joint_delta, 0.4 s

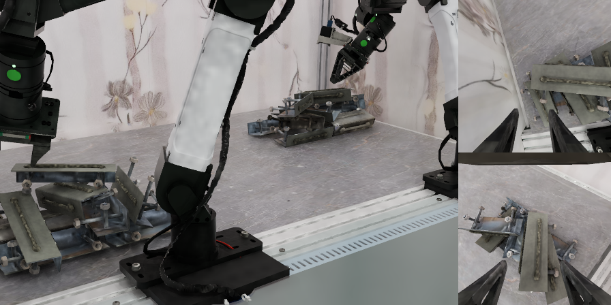R joints -19 119 100 -57 -35 -53, 458 -376 138, 39 45 -80, 63 -77 -12, 83. L joints 64 72 55 -60 27 84, 166 496 157, 52 1 -86, -31 -93 -20, 44. Camera -628 649 401, 80 -51 -30, -54 -84 0

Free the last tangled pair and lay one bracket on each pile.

R475477593366516473501 L536497608338494555501
